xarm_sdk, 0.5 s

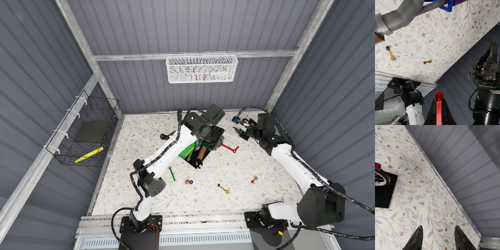R 410 -202 247, 79 40 -47, 61 -56 56, 40. L 268 -83 288, 13 -54 -83, 69 -55 47, 7. Camera -118 74 898, 64 -1 -77, -3 -100 -1
right.set_servo_cartesian([409.5, -201.6, 247.2, 129.8, -43.2, 87.1])
right.set_gripper_position(362)
left.set_servo_cartesian([267.7, -82.8, 288.1, 150.5, 17.6, 41.8])
left.set_gripper_position(64)

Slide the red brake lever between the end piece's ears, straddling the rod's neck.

right.set_servo_cartesian([397.0, -192.5, 243.2, 133.3, -40.9, 80.6])
right.set_gripper_position(231)
left.set_servo_cartesian([329.7, -32.6, 343.5, 140.8, 24.4, 49.4])
left.set_gripper_position(0)
